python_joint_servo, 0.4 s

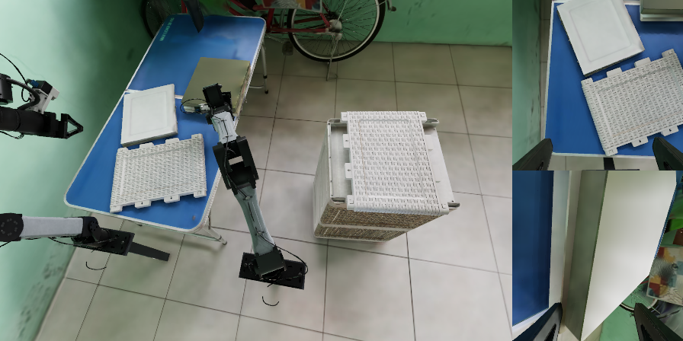R joints 28 146 123 -17 13 -79, 608 -27 64, 76 15 -63, 62 13 77, 70. L joints 12 76 98 -84 7 10, 274 348 306, 48 -2 -88, 0 -100 2, 92. Camera -53 -341 864, 42 15 -90, 17 -98 -9
right.servo_j([0.493, 2.549, 2.138, -0.293, 0.233, -1.385])
right.gripper.move(0.070)
left.servo_j([0.206, 1.335, 1.716, -1.464, 0.119, 0.178])
left.gripper.move(0.092)

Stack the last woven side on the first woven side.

right.servo_j([0.507, 2.367, 2.078, -0.491, 0.218, -1.358])
right.gripper.move(0.071)
